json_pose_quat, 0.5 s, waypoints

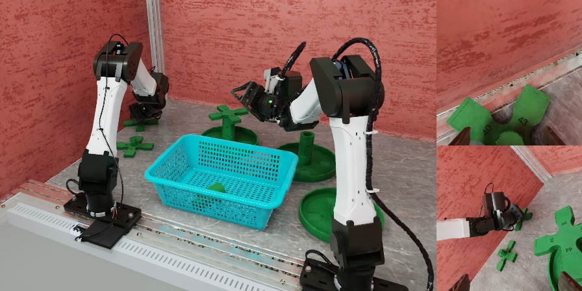R 398 76 210, 40 91 -9, 61 -34 -72, 75. L 492 523 39, 40 73 -55, 88 -47 1, 61. Camera -559 -265 618, 80 35 -49, 40 -92 -1
{"right": {"position": [0.398, 0.076, 0.210], "rotation": [0.560, -0.727, -0.129, -0.377], "gripper": 0.075}, "left": {"position": [0.492, 0.523, 0.039], "rotation": [0.240, -0.754, -0.456, -0.407], "gripper": 0.061}}

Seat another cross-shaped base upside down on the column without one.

{"right": {"rotation": [0.560, -0.727, -0.128, -0.377], "gripper": 0.076}, "left": {"position": [0.501, 0.521, 0.035], "rotation": [0.228, -0.759, -0.450, -0.411], "gripper": 0.041}}
